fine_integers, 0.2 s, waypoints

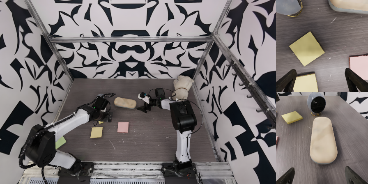R 429 -72 74, 21 87 -45, 98 -21 4, 89. L 305 175 89, 38 -2 -93, -10 -100 -1, 89. Camera -118 -66 901, 62 1 -78, 1 -100 0
42892,-7162,7372,-17269,-14267,-11066,8882,30465,17461,8898,30730,-1522,6065,8862

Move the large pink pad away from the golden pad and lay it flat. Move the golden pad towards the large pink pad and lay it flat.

39686,-6221,8028,-18060,-15110,-9607,8980,28989,19168,9747,30653,-407,6388,8980
